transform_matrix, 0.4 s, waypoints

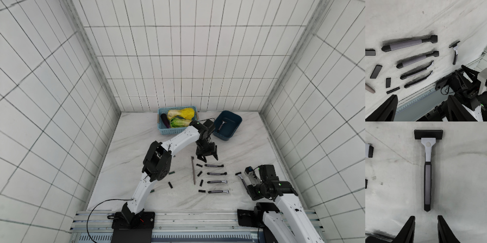R 123 -294 45, 25 7 -97, 29 -96 0, 30. L 269 -92 119, -31 -45 -84, -6 -87 49, 62. Camera -118 61 892, 65 0 -76, 0 -100 -1
right matrix: 0.925 0.292 0.245 0.123 0.282 -0.957 0.074 -0.294 0.256 0.001 -0.967 0.045; gripper: 0.030
left matrix: 0.949 -0.064 -0.310 0.269 -0.205 -0.871 -0.448 -0.092 -0.241 0.488 -0.839 0.119; gripper: 0.062

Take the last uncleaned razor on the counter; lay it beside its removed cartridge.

right matrix: 0.924 0.280 0.261 0.132 0.273 -0.960 0.067 -0.294 0.269 0.010 -0.963 0.015
left matrix: 0.948 -0.063 -0.311 0.269 -0.204 -0.871 -0.447 -0.092 -0.242 0.487 -0.839 0.119
